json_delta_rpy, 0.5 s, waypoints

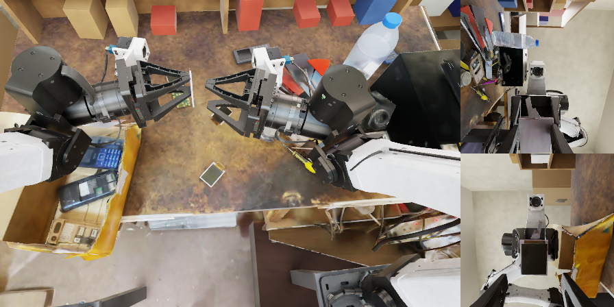R 332 -36 212, 35 94 0, -1 0 -100, 58. L 358 12 212, 17 -99 -1, 3 -1 100, 34. Camera 86 -17 590, 36 -8 -93, -11 -99 4

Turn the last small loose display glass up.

{"right": {"position": {"x": -4.6, "y": 27.1, "z": 0.1}, "rotation": {"roll": 0.1, "pitch": 0.1, "yaw": 0.2}}, "left": {"position": {"x": 0.8, "y": 0.1, "z": -0.6}, "rotation": {"roll": 0.0, "pitch": 0.1, "yaw": 0.2}, "grip": 0.34}}
